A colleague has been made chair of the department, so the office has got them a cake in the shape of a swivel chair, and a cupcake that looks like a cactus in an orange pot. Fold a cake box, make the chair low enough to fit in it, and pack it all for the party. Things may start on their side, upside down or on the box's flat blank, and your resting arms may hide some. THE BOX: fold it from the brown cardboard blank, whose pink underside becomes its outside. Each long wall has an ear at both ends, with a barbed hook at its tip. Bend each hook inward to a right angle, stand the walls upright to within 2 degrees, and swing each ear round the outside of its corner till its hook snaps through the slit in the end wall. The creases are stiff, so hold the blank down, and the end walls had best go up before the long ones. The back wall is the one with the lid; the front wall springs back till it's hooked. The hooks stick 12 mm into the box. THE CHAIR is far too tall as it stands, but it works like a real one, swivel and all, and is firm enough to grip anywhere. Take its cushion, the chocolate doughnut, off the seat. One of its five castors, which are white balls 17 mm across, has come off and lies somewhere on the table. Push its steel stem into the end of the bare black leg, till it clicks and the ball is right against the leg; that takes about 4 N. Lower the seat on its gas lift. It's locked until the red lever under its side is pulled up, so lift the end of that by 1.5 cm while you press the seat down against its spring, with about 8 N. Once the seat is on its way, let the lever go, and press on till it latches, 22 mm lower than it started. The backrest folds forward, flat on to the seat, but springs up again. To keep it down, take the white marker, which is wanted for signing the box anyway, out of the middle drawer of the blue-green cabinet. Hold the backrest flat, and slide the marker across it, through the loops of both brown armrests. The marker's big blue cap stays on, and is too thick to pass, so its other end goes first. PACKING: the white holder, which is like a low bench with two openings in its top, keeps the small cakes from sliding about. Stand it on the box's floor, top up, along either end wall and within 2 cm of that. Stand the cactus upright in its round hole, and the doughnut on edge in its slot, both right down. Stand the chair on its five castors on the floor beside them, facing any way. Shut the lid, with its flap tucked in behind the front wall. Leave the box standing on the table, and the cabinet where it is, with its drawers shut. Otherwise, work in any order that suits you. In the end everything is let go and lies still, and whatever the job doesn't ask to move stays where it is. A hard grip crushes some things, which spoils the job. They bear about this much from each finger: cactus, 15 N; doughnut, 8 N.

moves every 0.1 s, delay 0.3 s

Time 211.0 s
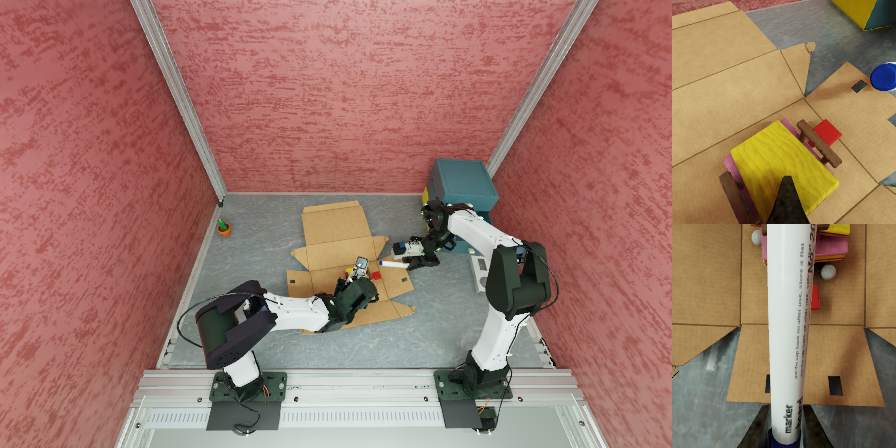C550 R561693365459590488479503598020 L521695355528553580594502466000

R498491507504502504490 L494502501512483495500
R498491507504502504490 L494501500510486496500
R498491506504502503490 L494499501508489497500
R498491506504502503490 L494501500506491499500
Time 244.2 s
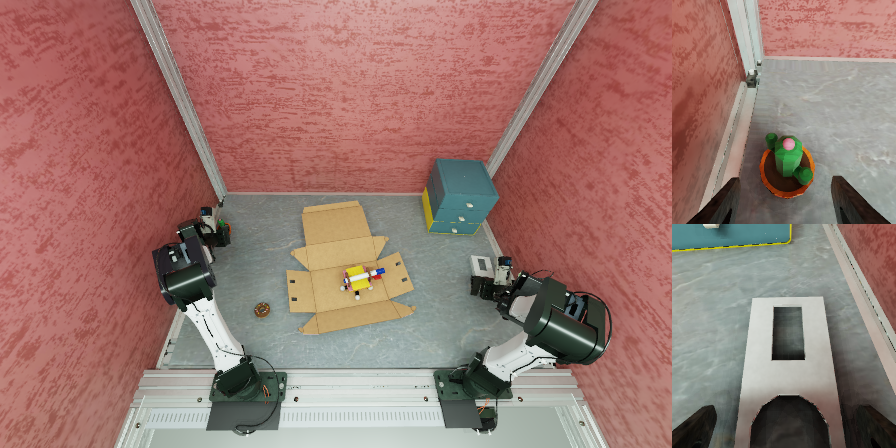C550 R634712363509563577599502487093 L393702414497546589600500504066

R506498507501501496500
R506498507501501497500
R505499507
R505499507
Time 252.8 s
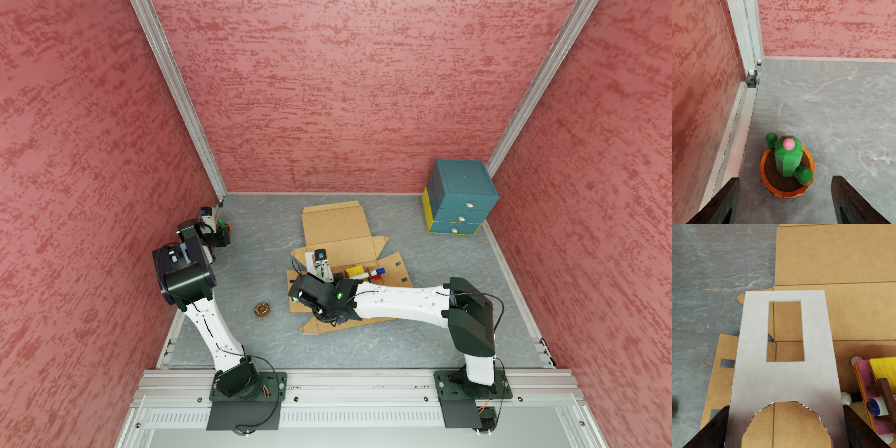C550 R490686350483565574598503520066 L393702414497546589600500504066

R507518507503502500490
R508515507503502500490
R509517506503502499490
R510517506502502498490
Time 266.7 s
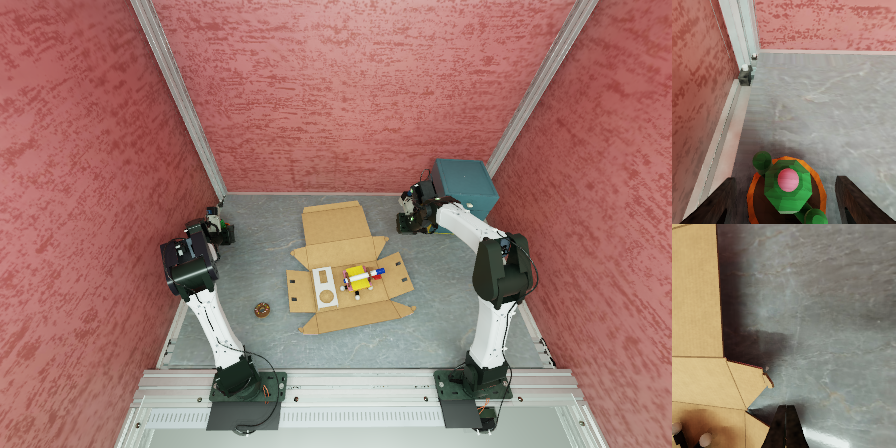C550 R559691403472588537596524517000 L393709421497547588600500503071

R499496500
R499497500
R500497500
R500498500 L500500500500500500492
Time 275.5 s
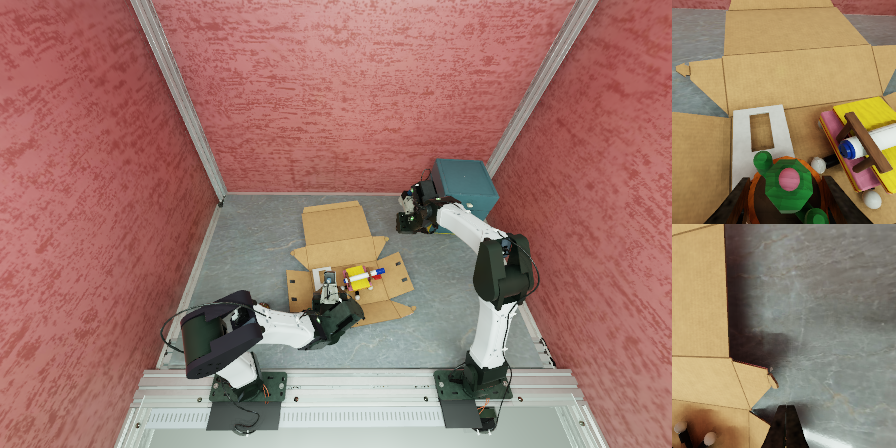C550 R559691403470587538595526518000 L499699350503548588600496499051

L488502498501497504500
L488502498501497504500
L487502499501497504500
L487502499501497504500
L487502499501497504500
L487502498501497504500
L487502498501497504500
L487502499501497505500
L487502499501498505500
L487502498501498505500
L487502499501498505500
L487502499501497504500
L487502499501497505500
L487502499501497505500
L487502498501498505500
L487502498501498505500
L487502499501498505500
L487503499501497504500
L486505500501497504500
L485506500500497504500
L485507500500497504500
L486507500499498504500
L486508500499498503500
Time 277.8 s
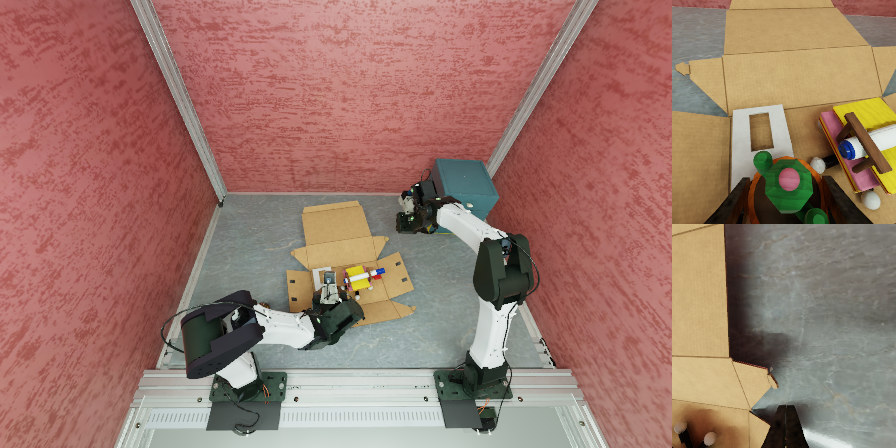C550 R559691403470587538595526518000 L499699350503548588600495499051

L486507500499498503500
L488507499499498503500
L489506499499499503500
L489506498499499504500
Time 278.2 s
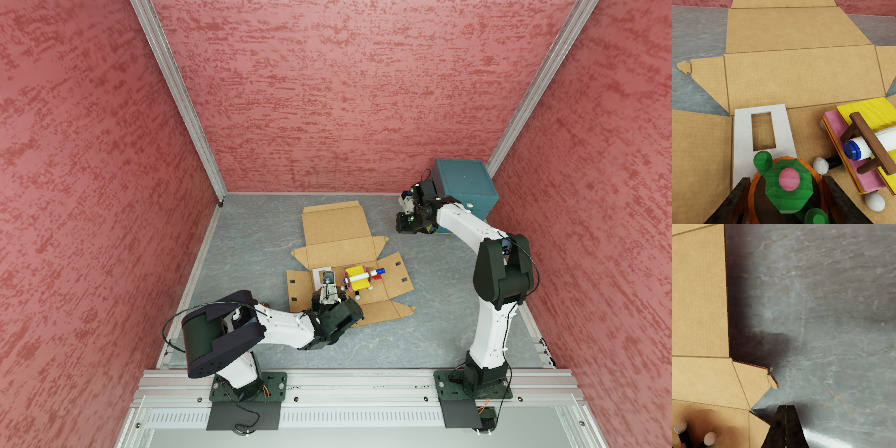C550 R559691403470587538595526518000 L498700350502548588600495500051

L489505498499499503500
L489505498499499504500
L489505498499499504500
L489505498499499504500
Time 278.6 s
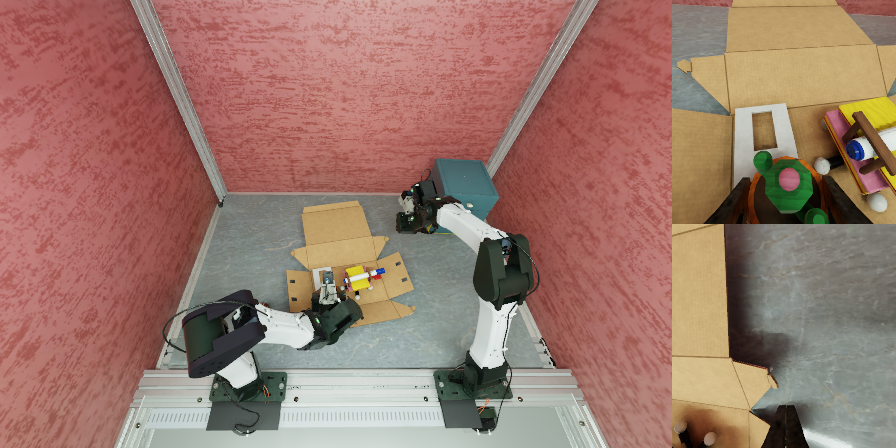C550 R559691403470587538595526518000 L498700350502548588600495500051

L489505498499499504500
L489505498499499504500
L490504499499499503500
L492502500
L495500500
L498499500
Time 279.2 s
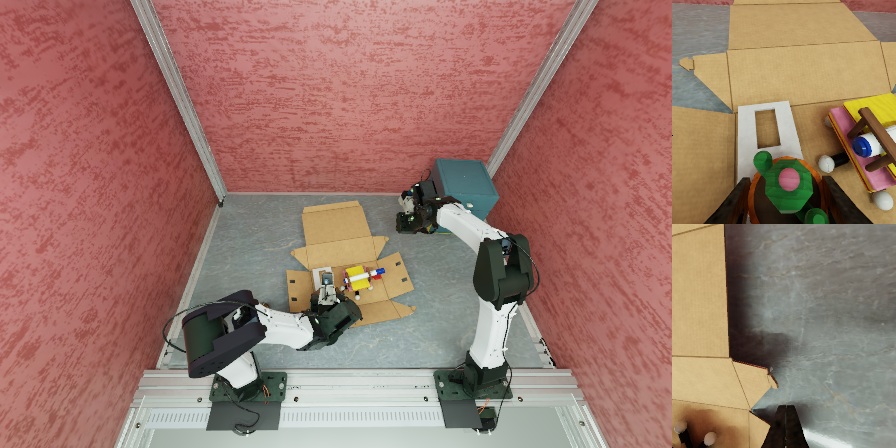C550 R559691403470587538595526518000 L496701350501549587600497500051

L498498499
L499498500
L498498499
L499498500
L499498500
L499498500
L499498500
L499498500
L498498500
L499498500
L499498500
hold
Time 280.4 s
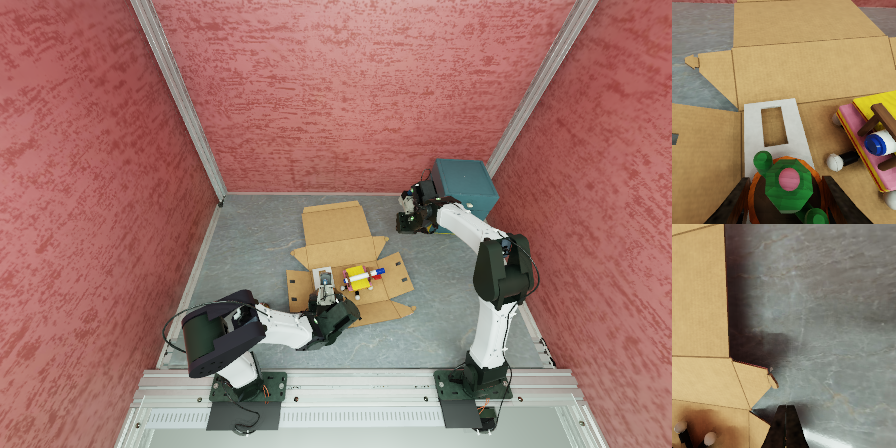C550 R559691403470587538595526518000 L495702350500549587600498501051

hold
L499502500
L499507500
L500509500
L501511501
L502511501
L502510501
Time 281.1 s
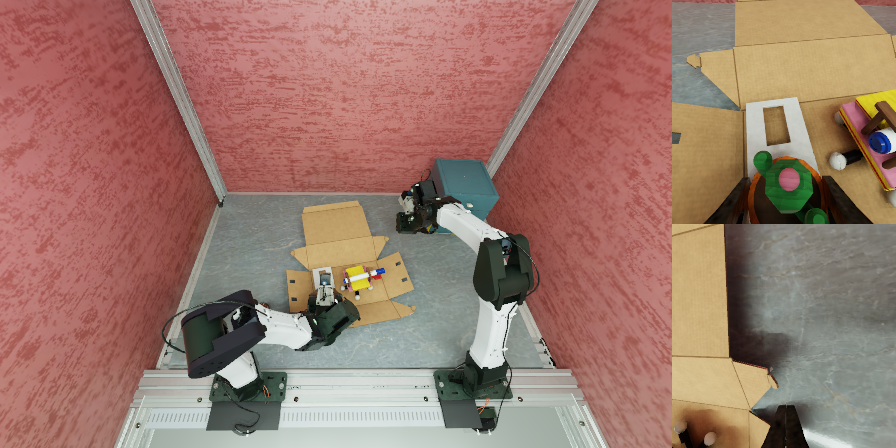C550 R559691403470587538595526518000 L495703349500550587600499501051

L502510501
L502509501
L502508501
L502505501
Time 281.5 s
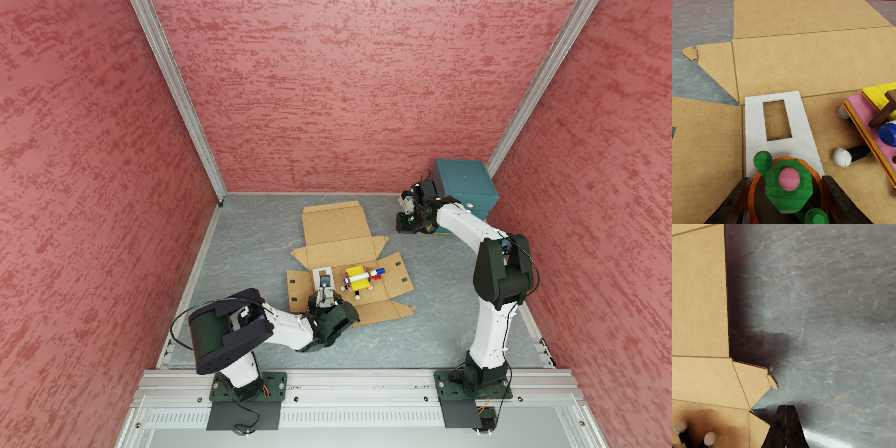C550 R559691403470587538595526518000 L494705349500550587600499501051

L502503501
L501503501
L500503501
L500503500
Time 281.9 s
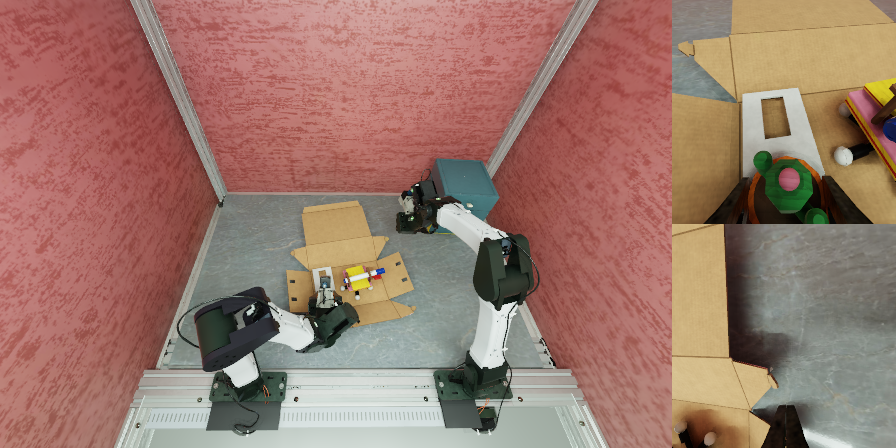C550 R559691403470587538595526518000 L495707350500549587600498501051

L500504500
L501504500
L501503500
L501503500
L501503500
L501503500
L501503500
L501503500
L501502500
hold
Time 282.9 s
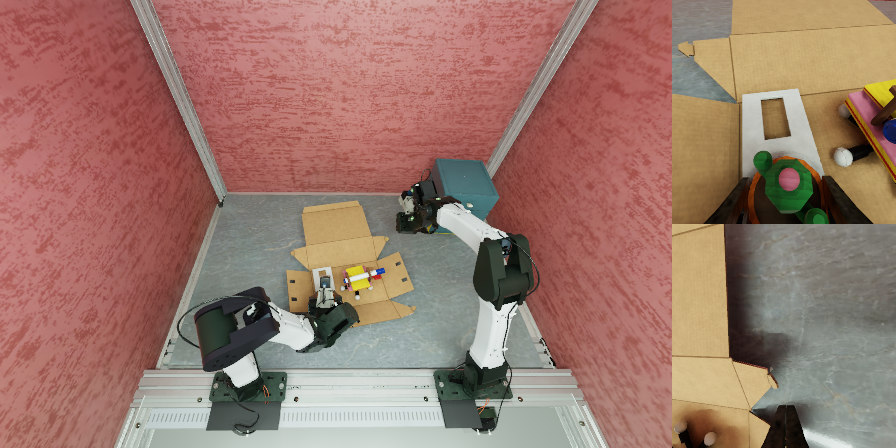C550 R559691403470587538595526518000 L495707350500549587600498501051

hold
hold
L500501500
hold
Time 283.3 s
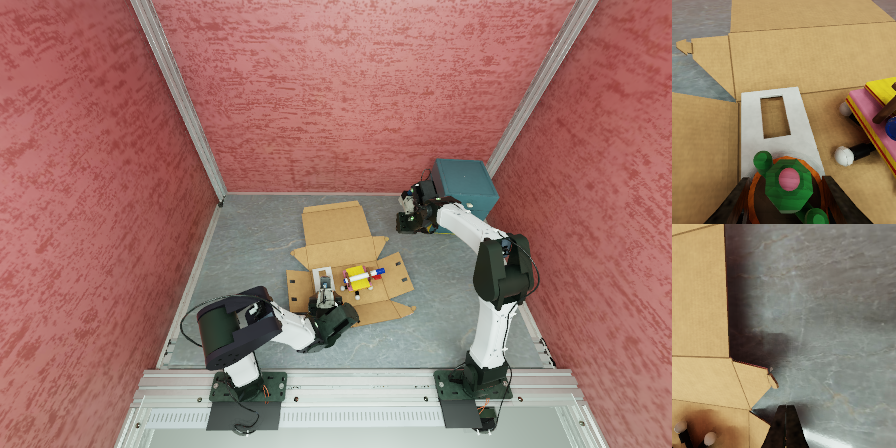C550 R559691403470587538595526518000 L495707350500549587600498501051

L499502500
hold
L499501500500499500507
L499501500500500500507
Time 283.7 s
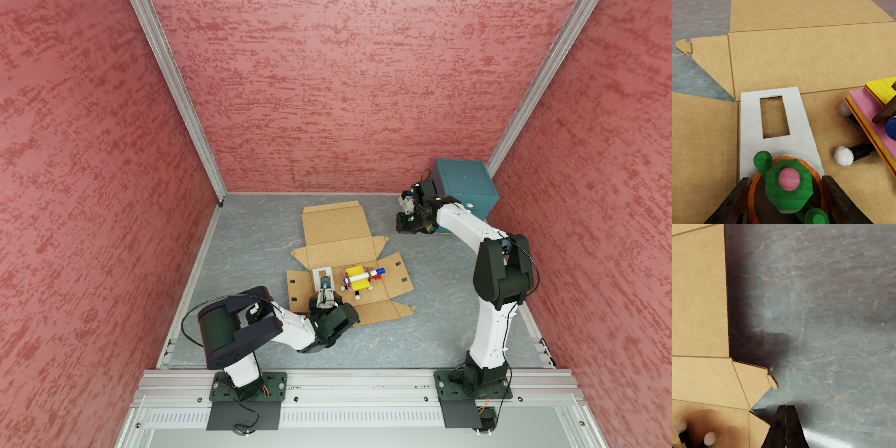C550 R559691403470587538595526518000 L495708350500549587600498501051

L499501500500500501505
hold
L499502499
L499501499
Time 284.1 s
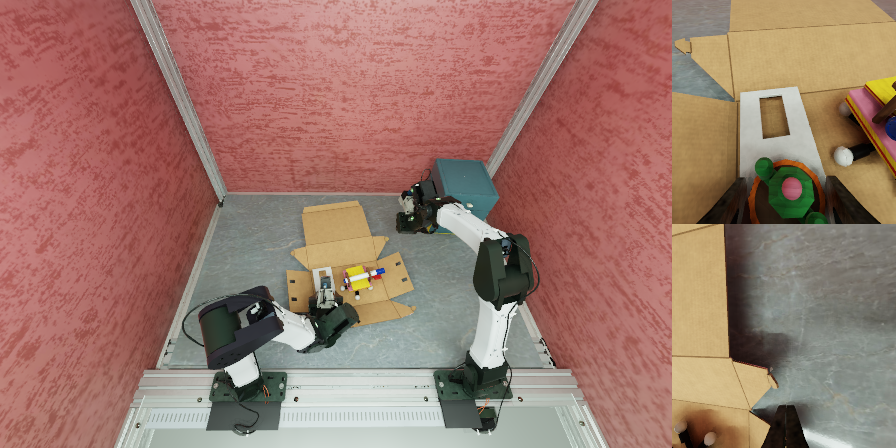C550 R559691403470587538595526518000 L495708350500549587600498501057

L499501499500500501511
L498501500500499501511
L498501500500499501506
L498501500
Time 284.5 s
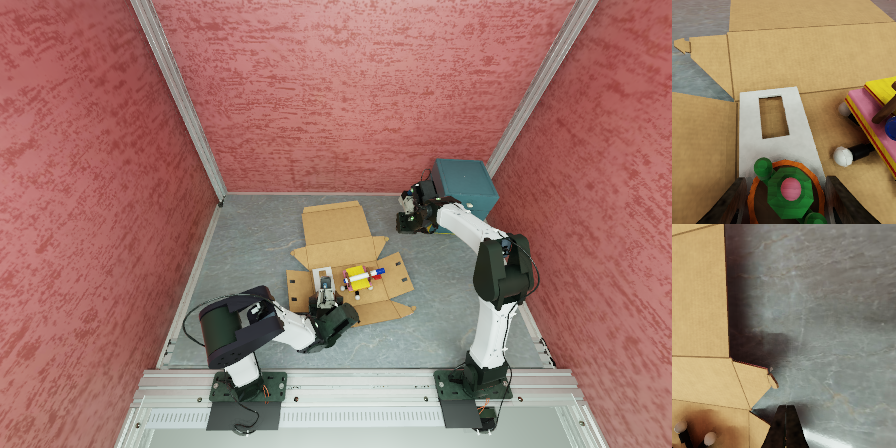C550 R559691403470587538595526518000 L495708350500549587600498501060

hold
hold
hold
hold
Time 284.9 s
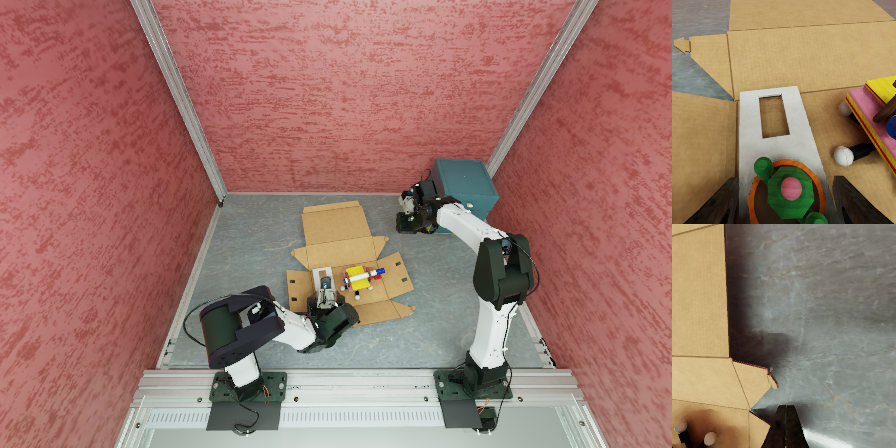C550 R559691403470587538595526518000 L495708350500549587600498501068

hold
hold
hold
hold
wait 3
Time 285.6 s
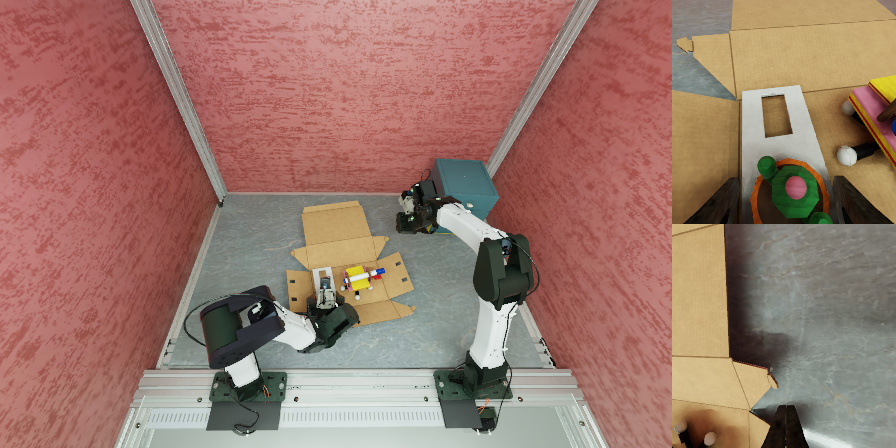C550 R559691403470587538595526518000 L494708350499549587600499502068

L501489494
L502478488
L502468483
L501463482
L487471481495500501500
L475479479489501504500
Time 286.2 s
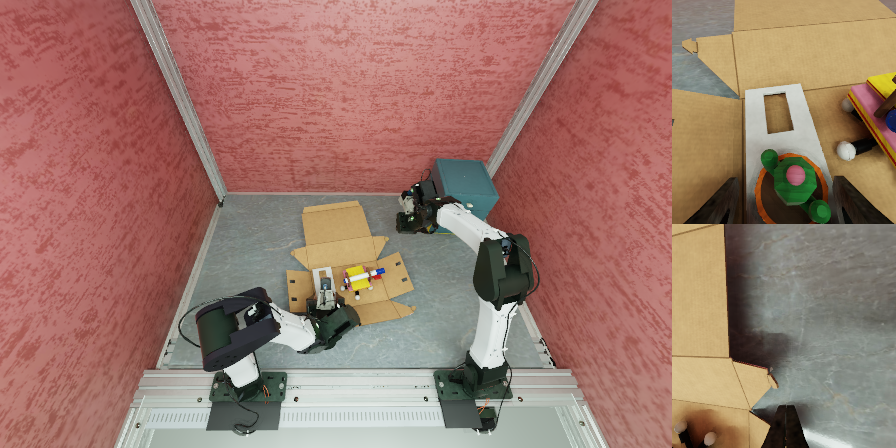C550 R559691403470587538595526518000 L495706348499549587600500501068

L463487477481502506500
L460492474475504506500
L469501479478504506500
L468505476476506506500
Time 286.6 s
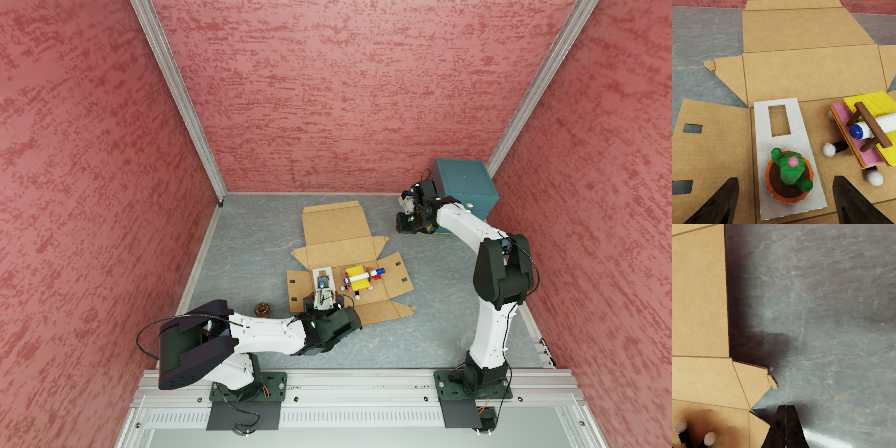C550 R559691403470587538595526518000 L493694343501551586600497501068

L467507474473508507500
L469503477474507505500
L476500479476508503500
L483504480478509504500
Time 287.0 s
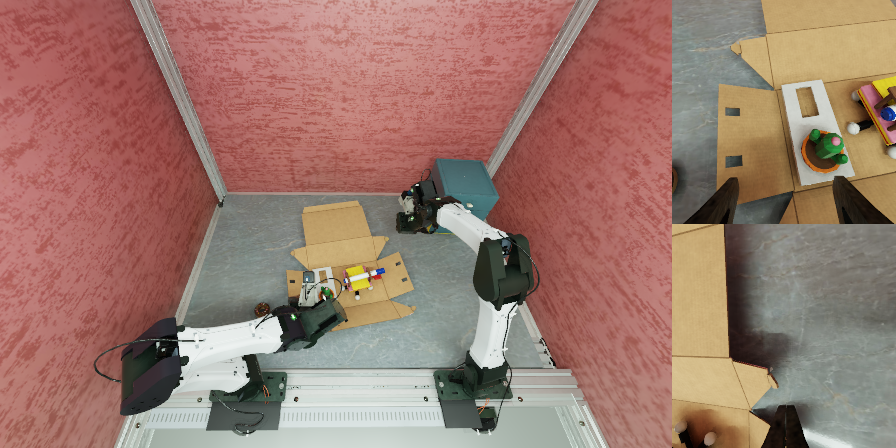C550 R559691403470587538595526518000 L482691338499566575600500501068

L484505481479509503500
L482503482477510502500
L480500484475510501500
L479500485473511501500
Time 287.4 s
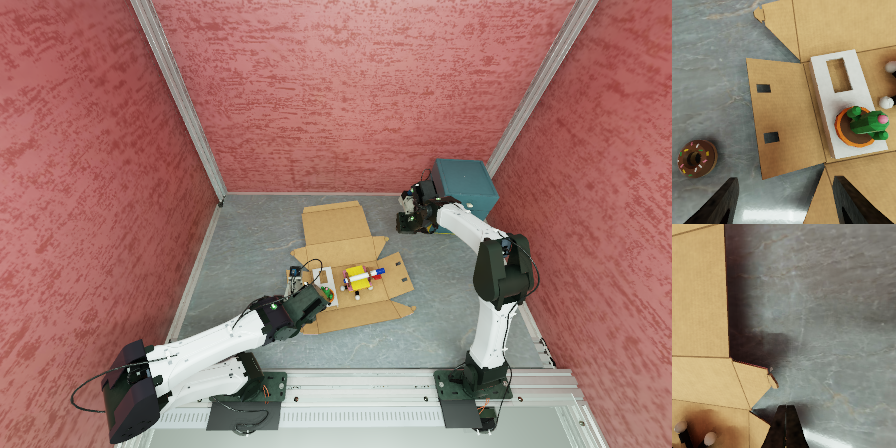C550 R559691403470587538595526518000 L473691335497580560600504500068

L481502485471513501500
L482506485470514501500
L484507486470514499500
L485509489470514498500
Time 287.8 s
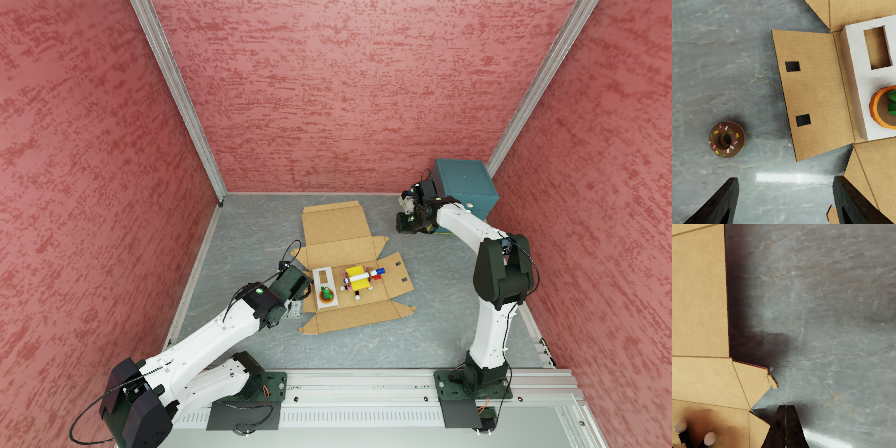C550 R559691403470587538595525518000 L464690334494591541600507499068

L486509493471514497500
L487513499471513497500
L488515502472512497500
L490516504474511497500
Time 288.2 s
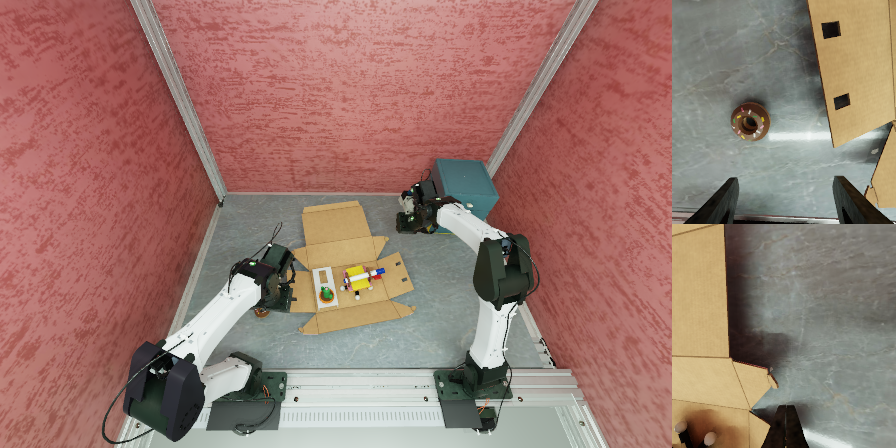C550 R559691403470587538595525518000 L455693334492599513599509493068

L492514503477510496500
L494511501481508496500
L498505497486506496500
L499503496488504496500
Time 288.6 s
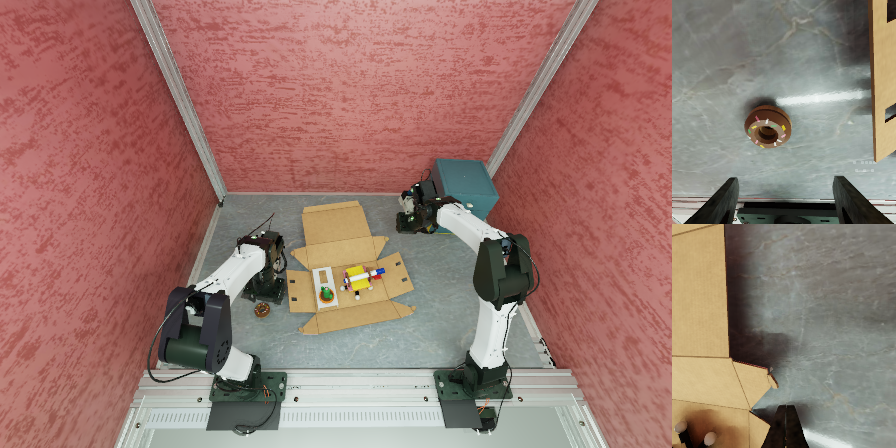C550 R559691403470587538595525518000 L448699338489598486598509484068

L500501495489503496500
L499502496488502496500
L499503495489502497500
L499502494489502497500
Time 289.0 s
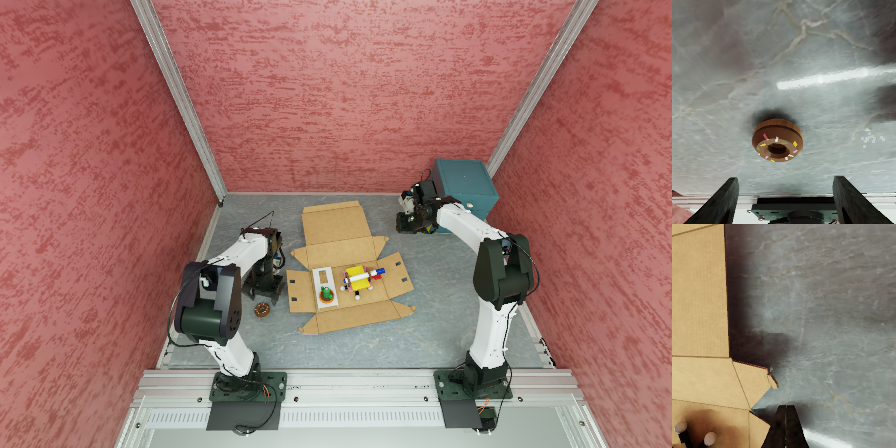C550 R559691403470587538595525518000 L446702340488596474597506478068

L499502494489502497500
L498501494489502498500
L499500493491501498500
L500497491492501498500
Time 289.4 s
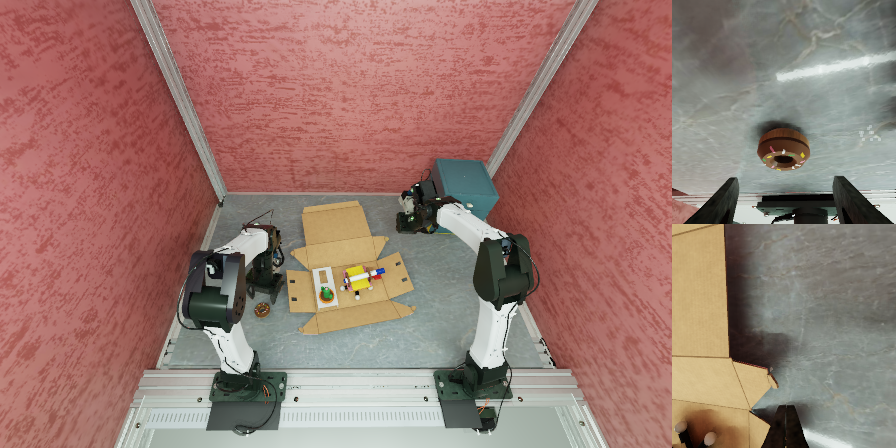C550 R559691403470587538595525518000 L445704342488594468597504477068

L501495490494501498500
L502495490495501497500
L502496490495500497500
L503496489495500497500
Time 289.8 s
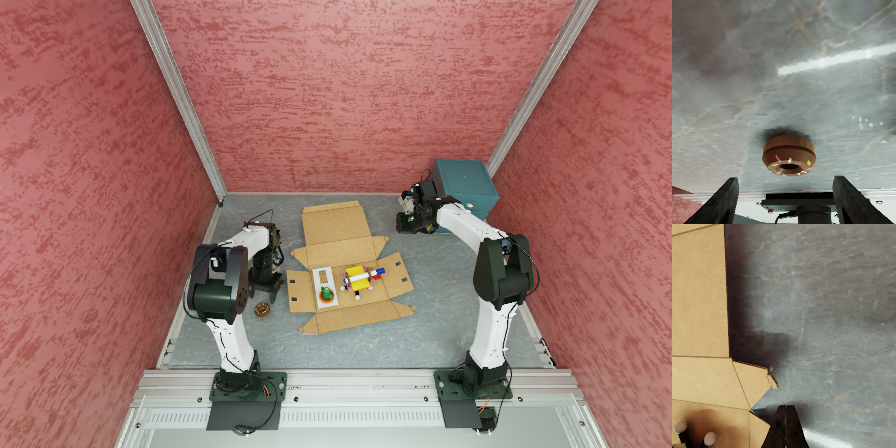C550 R559691403470587538595525518000 L444706343488592464597504476068

L503496489495500497500
L503496489495500497500
L503496490495500497500
L503496490495500497500
L503496490495500497500
L503496489495500497500
L503496489495500497500
L503497491495500497500
L503497492496500498500
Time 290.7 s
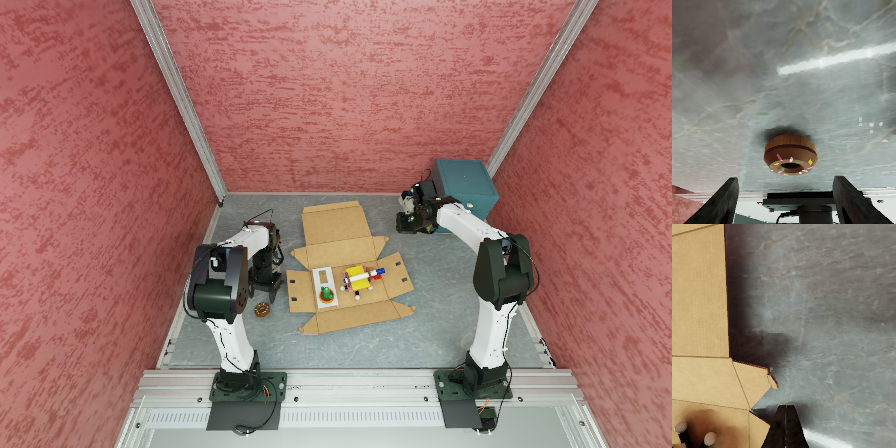C550 R559691403470587538595525518000 L444706343487592464597504475068

L504497492496500498500
L504497493496499498500
L503497493497499498500
L503498494497499498500
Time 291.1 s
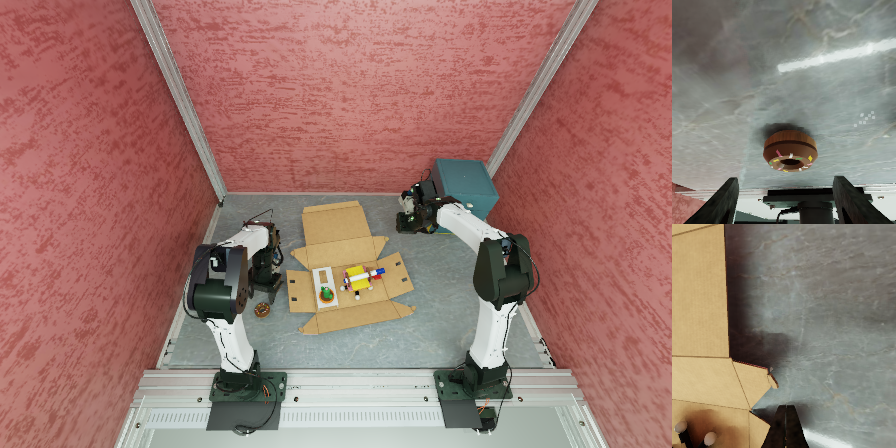C550 R559691403470587538595525518000 L443705342487592462597503475068

L504498494497500497500
L504498494497500497500
L504498494497500498500
L504498494497499498500
L504498494497499498500
L503498494497499497500
L504498494497500497500
L503501493497500497500
L502505492497499498500
L501508491497499498500
L501511489497499498500
L501514489497499498500
L501516490497500498500
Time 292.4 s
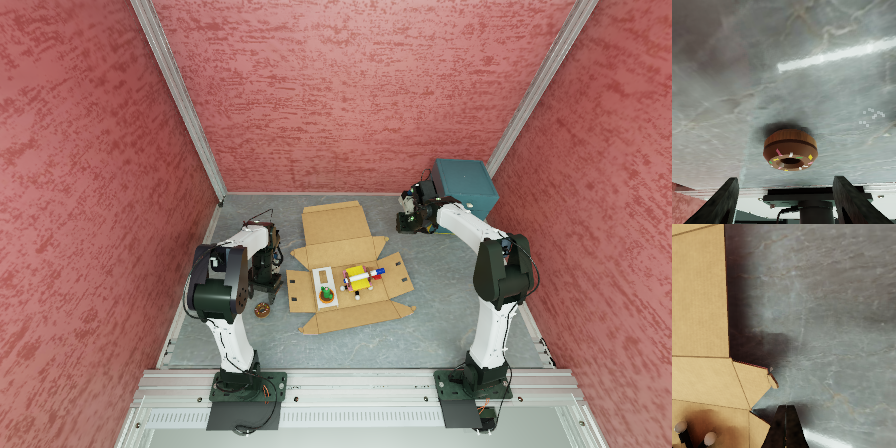C550 R559691403470587538595526518000 L443705342487592462597503475068

L501516492498500497500
L501515492498500498500
L502513493
L502512493
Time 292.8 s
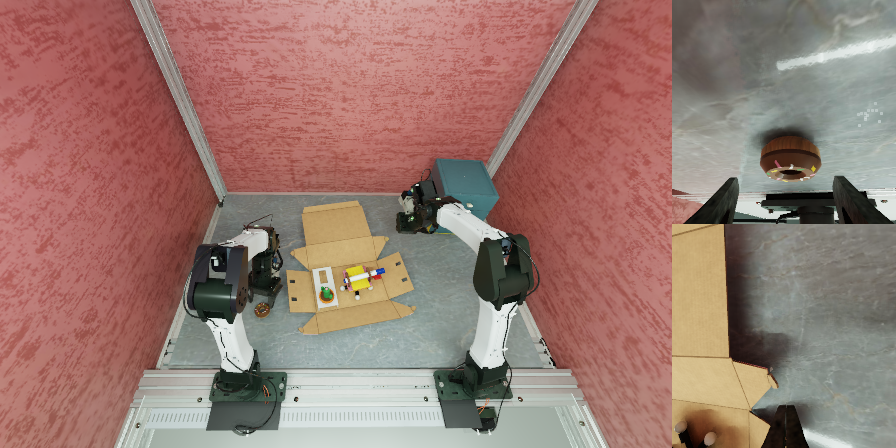C550 R559691403470587538595526518000 L443709340487591461597503475068

L502512493
L502512492
L502509492
L502507493
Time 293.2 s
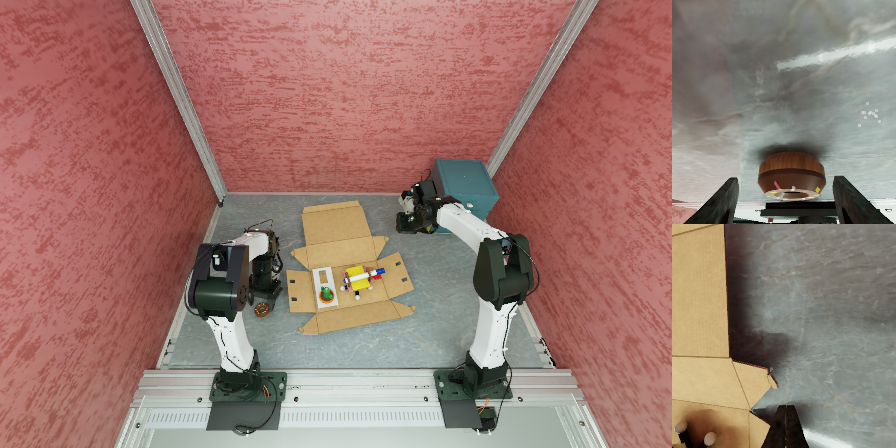C550 R559691403470587538595525518000 L443712339488591461597502475068

L502504494
L502503493498500498500
L502503492497500498500
L502503492497500498500
